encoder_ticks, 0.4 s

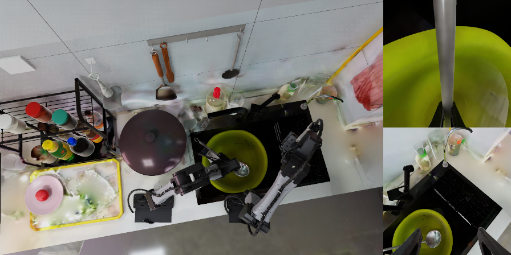R joints -35 71 94 -74 0 0, 237 -395 330, 52 -36 -77, -58 -82 0, 71. L joints -66 127 62 -8 -30 -111, 240 -104 -80, 56 -3 -83, 62 -64 45, 11. Camera -4 11 1423, 26 2 -97, 0 -100 -2
1650,2852,3117,1209,2048,2052,71,1293,3495,2754,1960,1707,781,11

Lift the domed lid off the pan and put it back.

1650,2852,3117,1209,2048,2052,72,1298,3501,2745,1993,1721,781,32
